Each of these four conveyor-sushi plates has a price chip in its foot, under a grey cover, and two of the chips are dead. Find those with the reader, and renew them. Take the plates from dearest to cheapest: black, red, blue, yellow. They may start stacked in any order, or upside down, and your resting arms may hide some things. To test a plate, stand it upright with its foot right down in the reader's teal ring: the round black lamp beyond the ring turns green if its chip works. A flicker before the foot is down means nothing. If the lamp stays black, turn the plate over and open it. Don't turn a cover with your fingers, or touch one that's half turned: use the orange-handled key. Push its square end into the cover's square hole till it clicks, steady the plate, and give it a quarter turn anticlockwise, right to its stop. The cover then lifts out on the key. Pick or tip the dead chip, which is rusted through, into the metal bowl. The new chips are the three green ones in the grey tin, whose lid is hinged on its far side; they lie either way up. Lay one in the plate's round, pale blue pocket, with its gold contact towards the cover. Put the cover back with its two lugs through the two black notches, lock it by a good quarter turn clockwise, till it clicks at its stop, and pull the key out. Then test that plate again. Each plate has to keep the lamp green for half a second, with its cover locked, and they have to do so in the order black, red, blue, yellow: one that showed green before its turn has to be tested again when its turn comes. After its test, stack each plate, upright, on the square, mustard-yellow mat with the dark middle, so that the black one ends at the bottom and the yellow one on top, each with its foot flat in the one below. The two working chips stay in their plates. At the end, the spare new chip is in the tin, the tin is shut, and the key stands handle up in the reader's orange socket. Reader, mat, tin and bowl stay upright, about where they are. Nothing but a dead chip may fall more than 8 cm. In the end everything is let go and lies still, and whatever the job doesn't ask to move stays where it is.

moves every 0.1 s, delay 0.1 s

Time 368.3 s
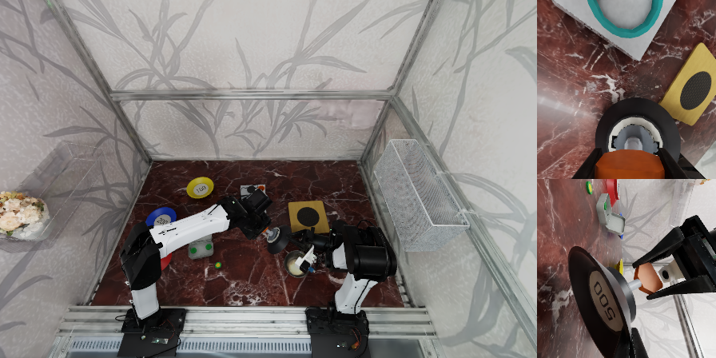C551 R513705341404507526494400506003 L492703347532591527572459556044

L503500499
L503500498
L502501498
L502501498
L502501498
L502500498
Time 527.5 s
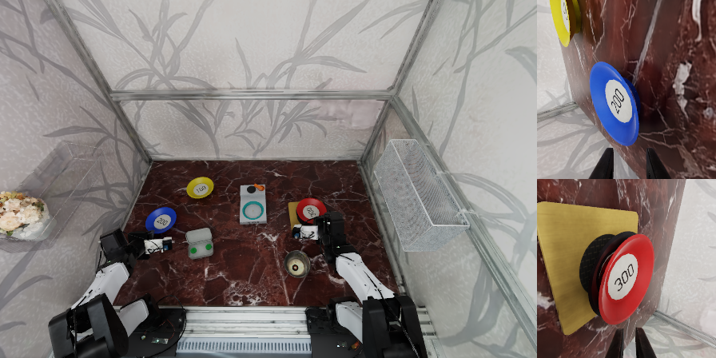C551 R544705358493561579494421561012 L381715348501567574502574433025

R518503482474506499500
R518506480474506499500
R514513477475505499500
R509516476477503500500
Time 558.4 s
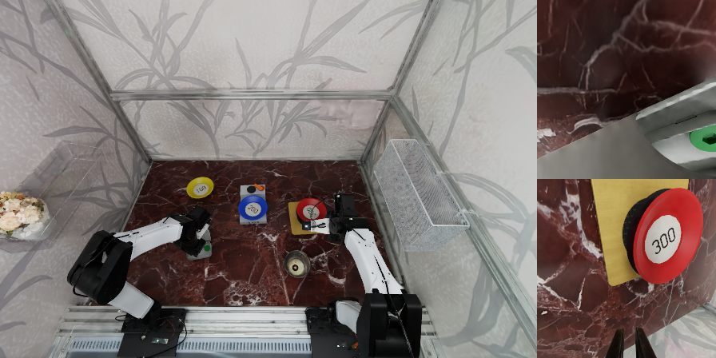C551 R554703351502588548503452588012 L417728337480598509588522458013

L506467503
L508461506504500497500
L508467506502508496506
L507476503499515495506
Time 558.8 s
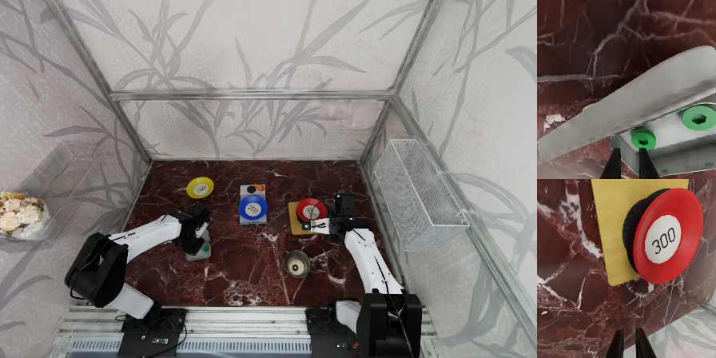C551 R554703351502588548503452588012 L418722337479597508588522458016

L506483501495521495509
L507485502494524493506
L508484504495526492509
L508484505496527491506
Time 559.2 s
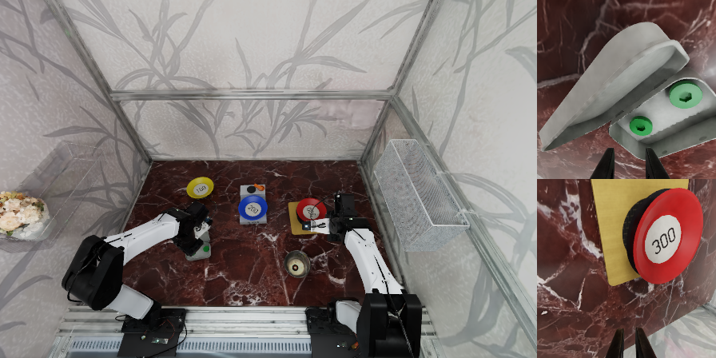C551 R554703351502588548503452588012 L417721335481598503578517440027

L509484504497528491508
L510484505497528490506
L510483505498528489511
L510483505498528489508
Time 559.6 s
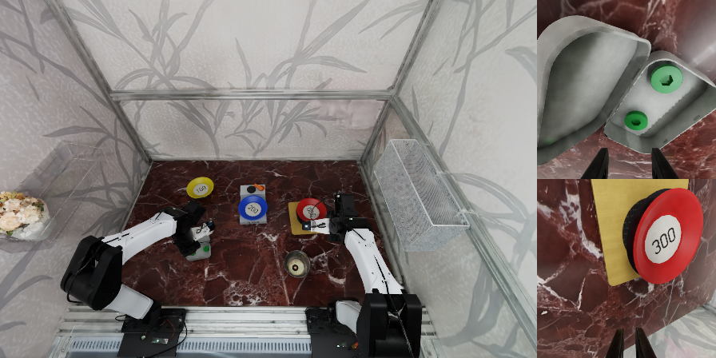C551 R554703351502588548503452588012 L417721334486599499561508421038

L510483505499528489500
L511483506499528488500
L511482506500528488500
L511482506500528488500
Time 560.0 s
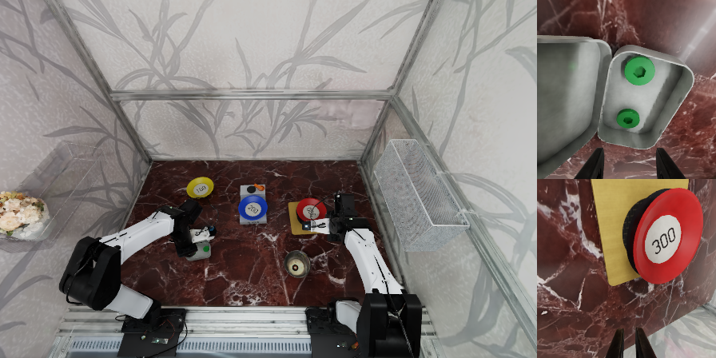C551 R554703351502588548503452588012 L418721334492600496537499407042

L511483506501521489500
L510483507502514491500
L510484507503508492500
L509484508504505493500
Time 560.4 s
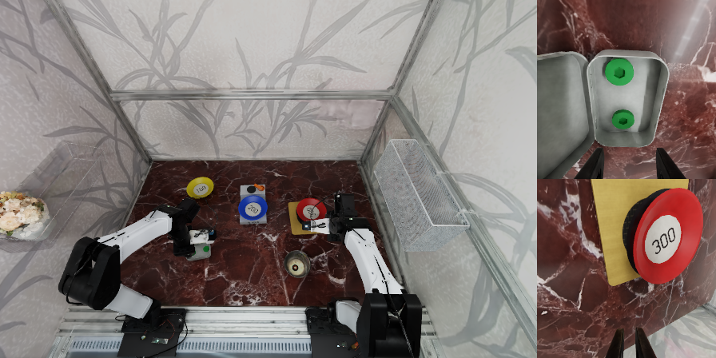C551 R554703351502588548503452588012 L418721333494600494525496403042

L509485507504503493500
L508484508504502494500
L507486507504501495500
L505491504502500496500
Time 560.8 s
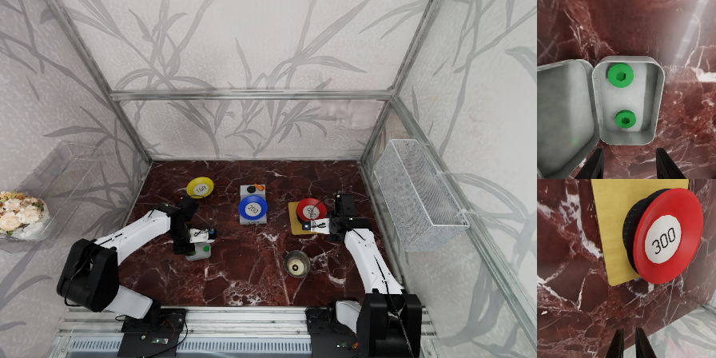C551 R554703351502588548503452588012 L420718335498600497522498403042

L502498500
hold
hold
hold
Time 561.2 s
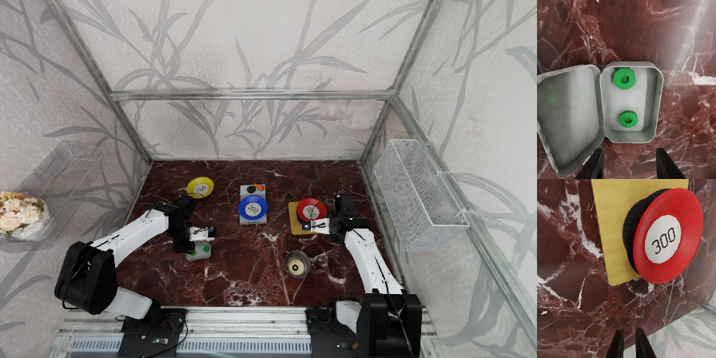C551 R554703351502588548503452588012 L420717335501600497522497403042

hold
L498508500500501501495
L496515499501501501495
L495522499501502501492
L494526498500502502493
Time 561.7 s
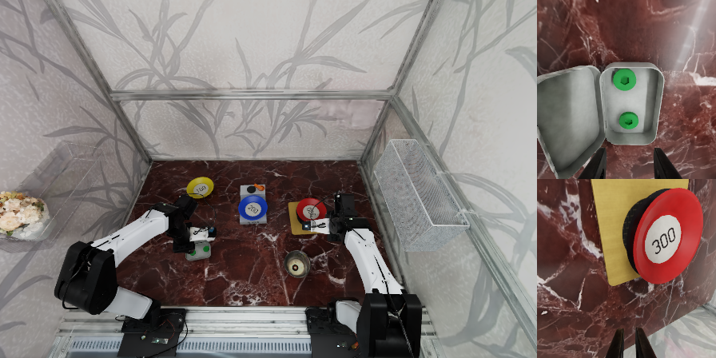C551 R554703351502588548503452588012 L420720334501600497522497402034

L496519501501502501495
L497513503
L497514502
L498517500
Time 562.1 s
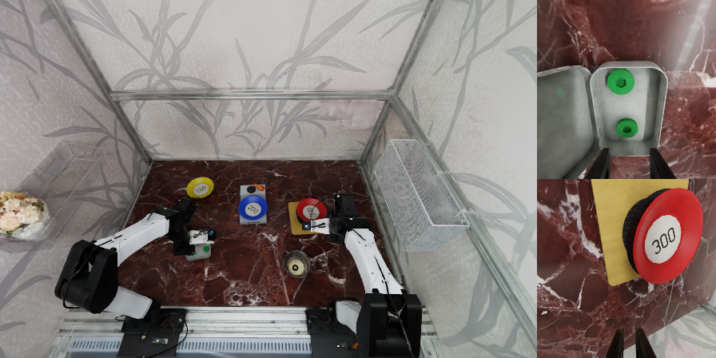C551 R554703351502588548503452588012 L419722335501600499520499402031

L497520499
L497519500
L498518501
L498516502
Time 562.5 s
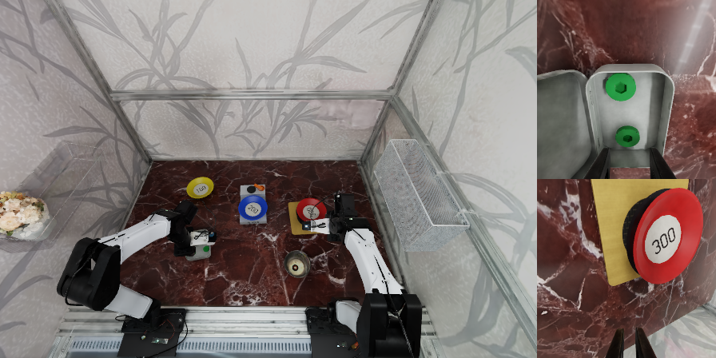C551 R554703351502588548503452588012 L419725335501600498520498402031

L497514500
L497511500
L497512499
L497513498
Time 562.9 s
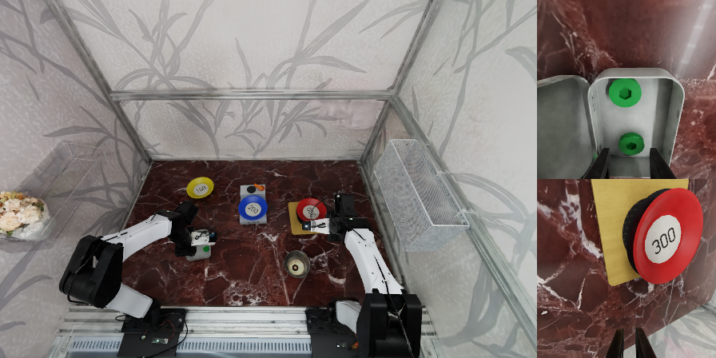C551 R554703351502588548503452588012 L420727336501600499520499402031

L497515497
L497516497
L497514498
L497511498
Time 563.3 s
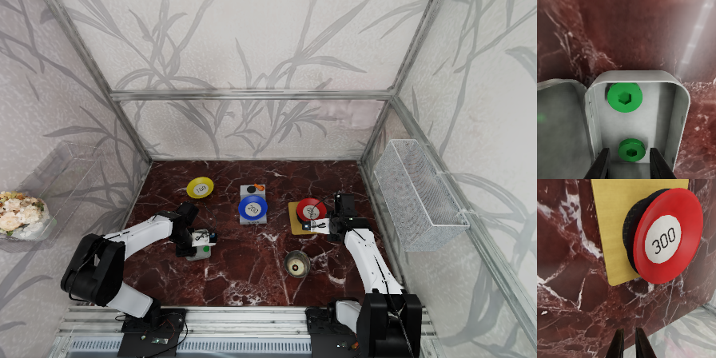C551 R554703351502588548503452588012 L419729336501600499520499402031

L497509498
L497508497
L497508497
L497509496
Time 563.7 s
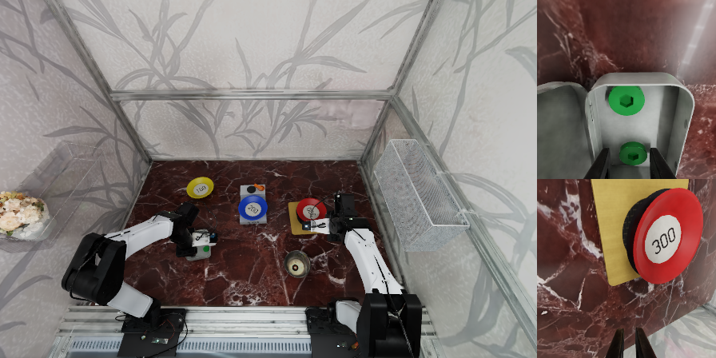C551 R554703351502588548503452588012 L420729336501600499520499402031

L497507497499500502495
L497505499499500502495
L498502500500500501492
L499502500500500501492
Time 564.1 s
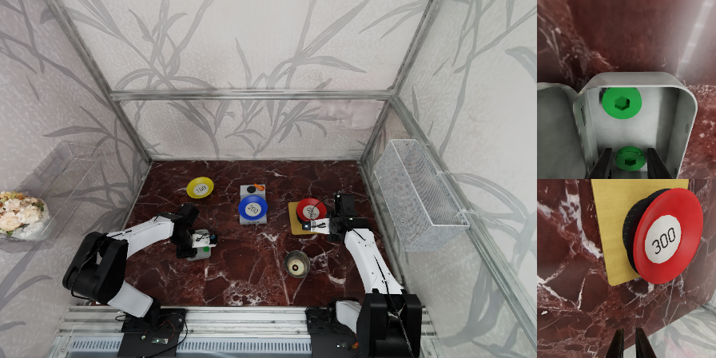C551 R554703351502588548503452588012 L419731335501600498520498402025

L499502499500500501492
L499502499500500501492
L499502499500500501495
L499502499500500501495
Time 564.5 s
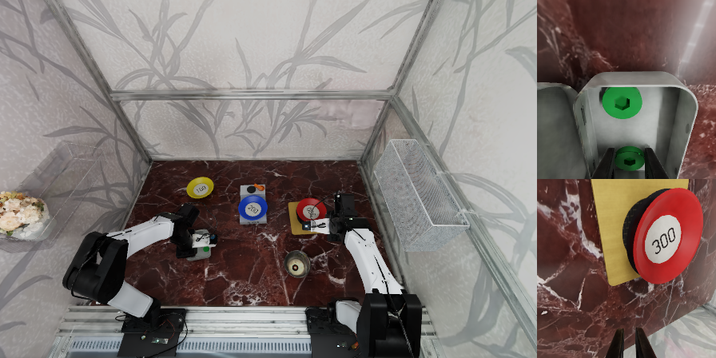C551 R554703351502588548503452588012 L419731335501600498520498402023

L499502499500500501506
L499502499
L500497499
L500493498
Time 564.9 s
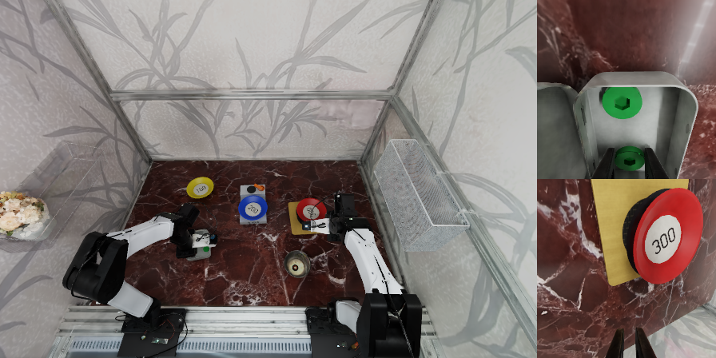C551 R554703351502588548503452588012 L419730335500600498520498402023

L500486498
L500479497
L500469497
L502460501
L503465503
L502476500
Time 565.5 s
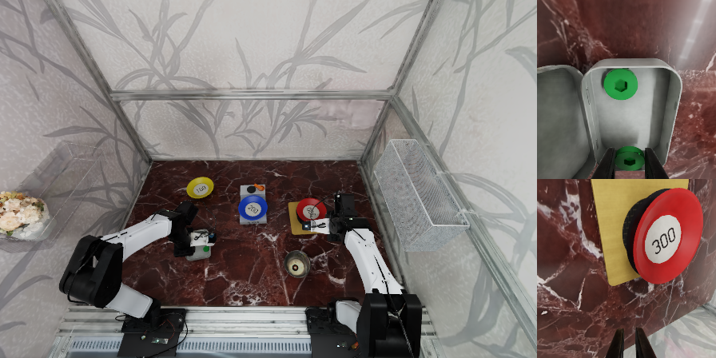C551 R554703351502588548503452588012 L418724336499600499520499402023

L501486496
L502488497
L503488499
L503488500
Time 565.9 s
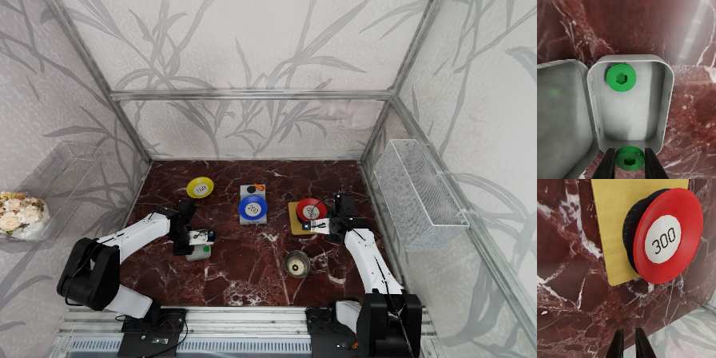C551 R554703351502588548503452588012 L418723334498600497520497402023

L503489502
L503492503
L502496501
hold
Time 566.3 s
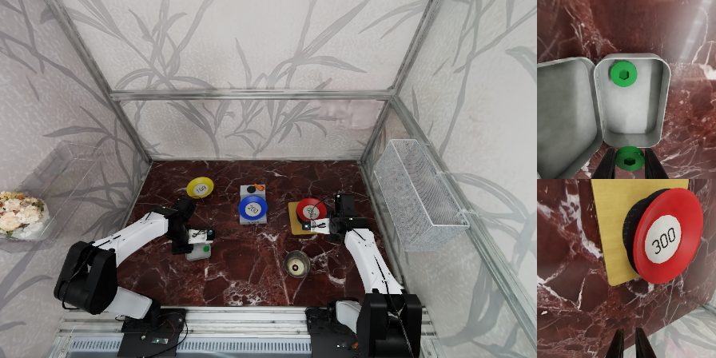C551 R554703351502588548503452588012 L418720335499600499520499402023

hold
hold
hold
hold
hold
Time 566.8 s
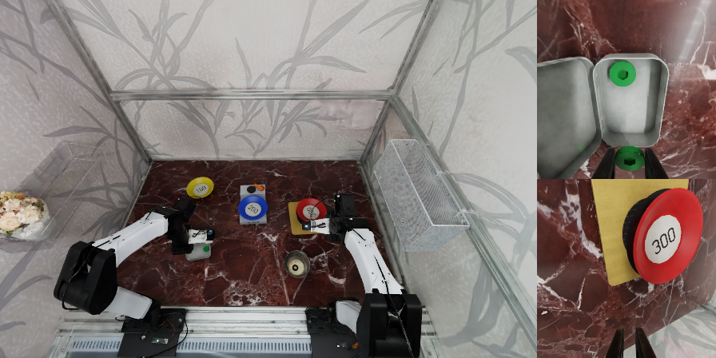C551 R554703351502588548503452588012 L418720335499600498521498402023

hold
hold
R490499498502501508506 L506498501501494494500
R481498497505501516506 L512495502502488489500
R472497495507501523505 L517493503503483484500
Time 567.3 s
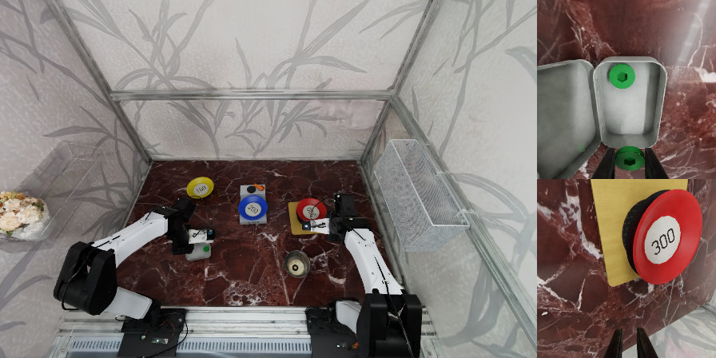C551 R552702351496586550506450586017 L421719335505600500525498403023

R468496495508501527500 L519493504503480482500
R465495498508501529500 L519496503503479481500
R465493499508502531500 L519498501502478481500
R465492500509502531505 L519498502502478481500
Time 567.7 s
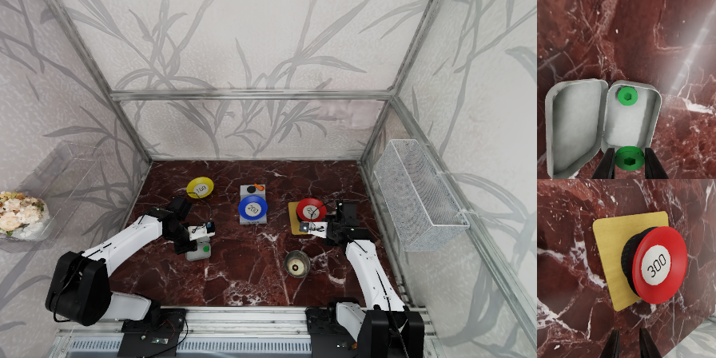C551 R544702349479580556519447583018 L426716335520598505541496409023

R465491500509502532505 L519496505503477480500
R464489500509500532500 L518496507503477480500
R463487501508499532500 L518495507503477480500
R460486500505495531500 L518495508504477480500
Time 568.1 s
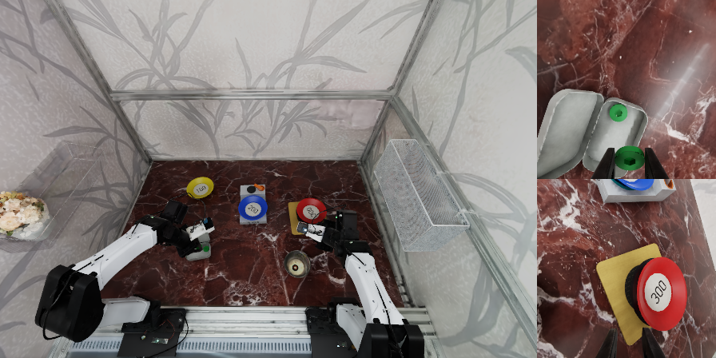C551 R536702347460568562536449578023 L431714334535593513558489419023

R458484500503492531500 L519495509504477479500
R455484498501489531513 L520493510503479479500
R455486496500488531513 L522492511502480478500
R456487494499487531507 L525490512499484476500
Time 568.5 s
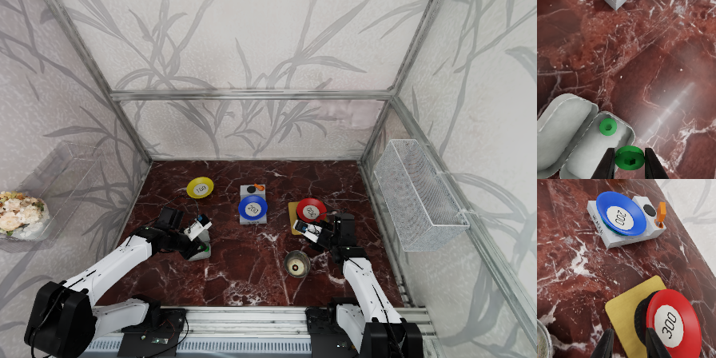C551 R524699347438551559545461581035 L437712335550583525572476435023

R457485493499487530500 L527489511496487475500
R457482493500487530500 L528487511494489473500
R456480493501487530500 L528488509493490473500
R458480493498483527500 L528490507492491473500
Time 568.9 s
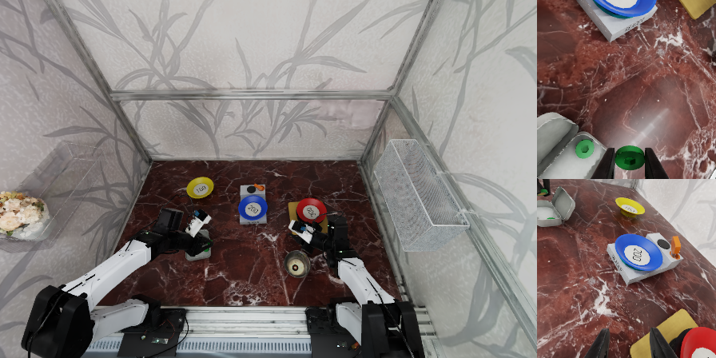C551 R514699345422537551545475586035 L444709336563573526572458445023

R461478493497480524500 L527490507492491473500
R463476493497478521500 L527489508493492473500
R462474492497477520500 L528487509493492472500
R461474492497476519500 L529485510494492472500
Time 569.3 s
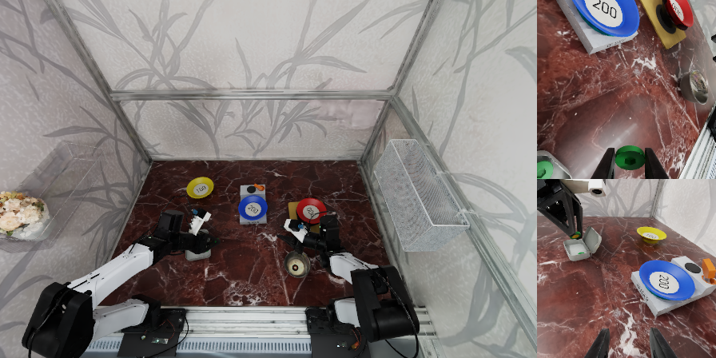C551 R502698343408522531531494595035 L452707336578556526562433459023

R461475490496475519500 L529483510494491472500
R463477489496476518500 L528480510493494473500
R465478488496476517500 L527478511492497474500
R476480490499483513500 L527477512490502475500
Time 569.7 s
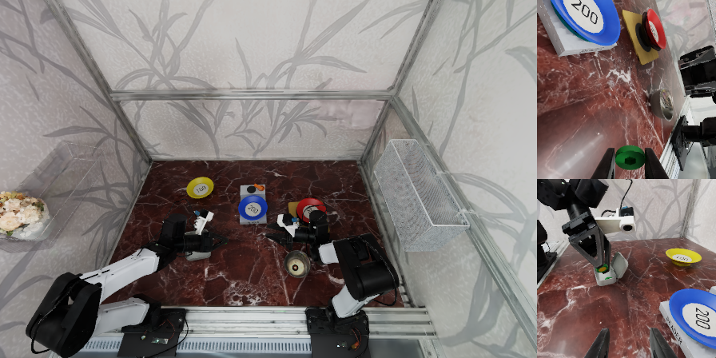C551 R492696342401509512512505599035 L460704337587542526548417471023

R487482492502489509500 L526479508489506476500
R495484493504494505500 L526479506488508477500
R497489495503496503500 L527474506489509477500
R497494496502497502500 L527470507491509478500
